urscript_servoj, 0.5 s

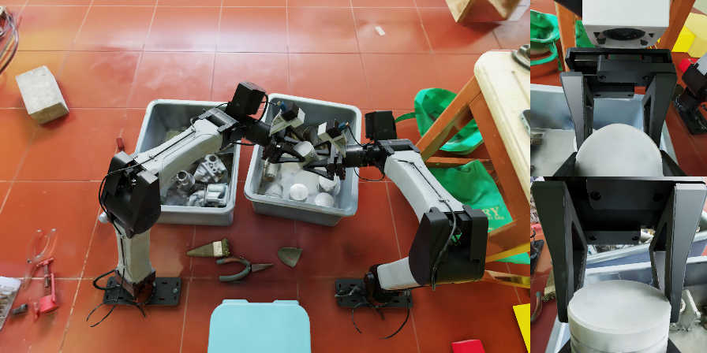R joints 5 85 60 -35 -66 -49, 301 -128 212, 12 93 -35, 97 -18 -15, 56. L joints -36 113 95 -23 60 28, 310 -104 238, -22 -92 -33, -97 18 16, 55. Camera -121 -12 903, 47 0 -88, 1 -100 1
servoj([0.0944, 1.4867, 1.0482, -0.6111, -1.1561, -0.8541]) # right
rq_move(105) # right
servoj([-0.6362, 1.9784, 1.6646, -0.4066, 1.0504, 0.4809]) # left
rq_move(106) # left

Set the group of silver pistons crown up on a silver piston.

servoj([0.0896, 1.4866, 1.0501, -0.6228, -1.1582, -0.8651]) # right
rq_move(61) # right
servoj([-0.6364, 1.9774, 1.6662, -0.4093, 1.0504, 0.4807]) # left
rq_move(217) # left
